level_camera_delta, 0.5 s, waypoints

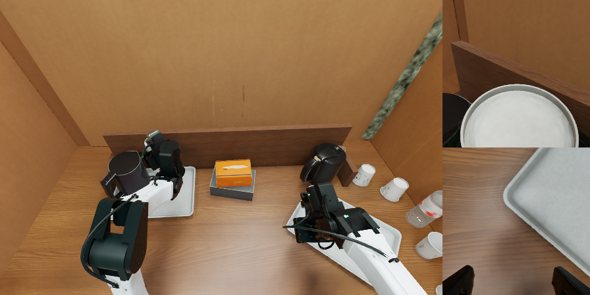R 253 667 268, 0 95 32, 100 -1 3, 54. L -270 576 559, -62 12 77, 77 -5 63, 59. Camera 820, -1 73 69, 100 2 0

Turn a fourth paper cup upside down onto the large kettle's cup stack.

R500500500500500500499 L494521505501496501489
